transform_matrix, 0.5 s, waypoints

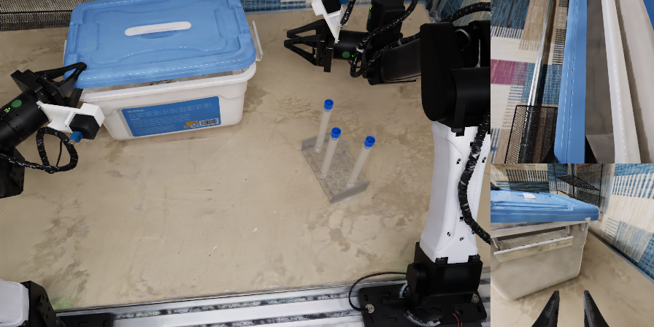R 512 -156 127, 35 93 -10, 94 -35 -1, 25. L 387 230 201, 74 -67 -2, -6 -4 -100, 14. Camera -119 -1 714, 51 -5 -86, -9 -100 0
right matrix: 0.046 0.935 0.352 0.512 0.085 -0.354 0.931 -0.156 0.995 -0.012 -0.096 0.127; gripper: 0.025
left matrix: -0.669 -0.063 0.741 0.387 -0.740 -0.041 -0.671 0.230 0.073 -0.997 -0.020 0.201; gripper: 0.014

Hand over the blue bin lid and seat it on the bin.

right matrix: 0.046 0.935 0.352 0.512 0.085 -0.354 0.931 -0.156 0.995 -0.013 -0.096 0.127; gripper: 0.026
left matrix: -0.663 -0.072 0.745 0.380 -0.744 -0.041 -0.667 0.229 0.078 -0.997 -0.026 0.197; gripper: 0.000
